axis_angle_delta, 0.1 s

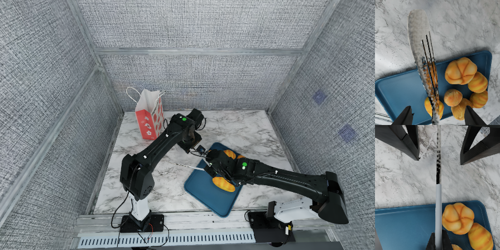R 233 -6 196, 65 33 -69, 67 -67 31, 6. L 306 65 198, 17 -18 -97, 67 -70 25, 56. Camera -116 104 881, 64 -2 -77, -3 -100 1

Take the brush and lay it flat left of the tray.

right position: 0.0 0.0 0.0; gripper: 0.0
left position: -0.1 0.2 -0.2; rotation: 0.97 -0.24 0.06 0.6; gripper: 5.5
